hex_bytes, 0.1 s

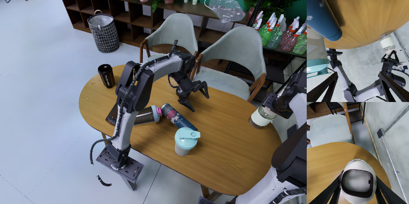R 555 551 412, 37 82 44, 75 2 -66, 66. L 212 524 419, 62 61 -49, 74 -26 61, 92. Camera 714, 0 78 63, 100 0 0

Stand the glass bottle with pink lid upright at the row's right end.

7F17FC81B80580780187D800800800800800800000
